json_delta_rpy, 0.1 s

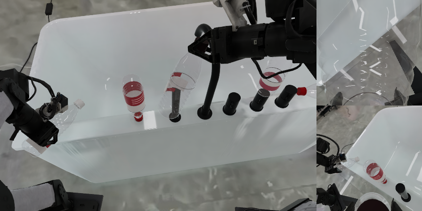R 294 -46 957, 41 77 -49, 67 -62 -41, 39. L 194 390 676, 10 5 -99, -48 -87 -9, 58. Camera -84 -4 1285, 56 8 -83, 9 -100 -4

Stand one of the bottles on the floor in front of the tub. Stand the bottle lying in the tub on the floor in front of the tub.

{"right": {"position": {"x": 1.3, "y": -12.6, "z": -5.6}, "rotation": {"roll": -0.8, "pitch": 0.2, "yaw": -0.5}, "grip": 0.31}, "left": {"position": {"x": -1.6, "y": -2.8, "z": 0.1}, "rotation": {"roll": 0.0, "pitch": 0.4, "yaw": -1.8}, "grip": 0.51}}
